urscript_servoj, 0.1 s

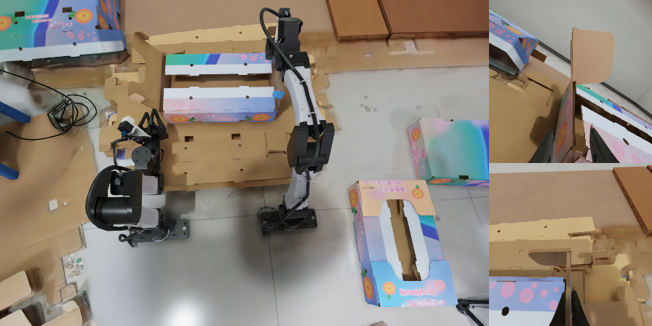R joints 2 109 105 -30 4 2, 558 -223 289, 84 -3 -55, -4 -100 -1, 3. L joints -3 85 10 83 -3 -32, 359 221 205, 99 1 14, -7 -84 54, 33. Camera -151 -29 1017, 36 -6 -93, -8 -100 3
servoj([0.0304, 1.9054, 1.8406, -0.5201, 0.0628, 0.0404]) # right
rq_move(247) # right
servoj([-0.0556, 1.4825, 0.1727, 1.4494, -0.0611, -0.5649]) # left
rq_move(162) # left

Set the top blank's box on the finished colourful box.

rq_move(255) # right
servoj([-0.0503, 1.5916, 0.3179, 1.4326, -0.0577, -0.5664]) # left
rq_move(179) # left
